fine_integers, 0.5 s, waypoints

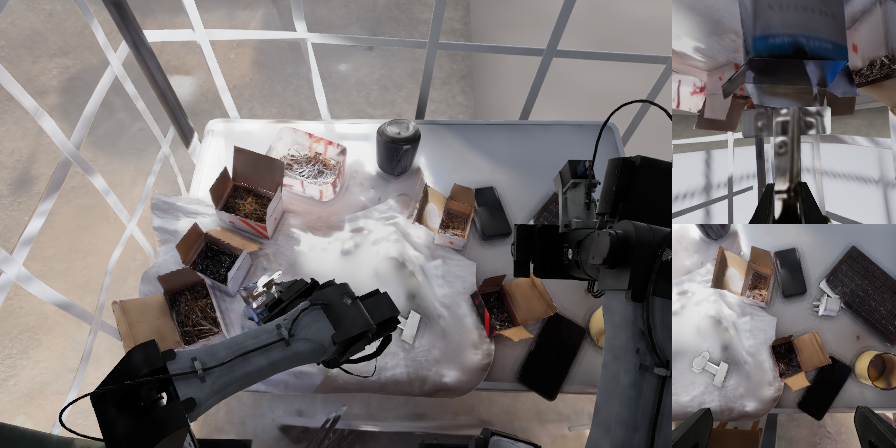R 272 -301 303, 45 -2 -89, -2 -100 1, 92. L 251 102 173, 60 57 -56, -68 74 3, 16. Camera -6 -19 903, 47 2 -88, 2 -100 -2
27173,-30147,30258,30433,-338,7263,9220,25073,10181,17337,-7805,20529,4561,1605

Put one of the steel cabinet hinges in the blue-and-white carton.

27174,-30147,30262,30424,-330,7289,9220,25401,11354,9513,-6746,19843,4395,0
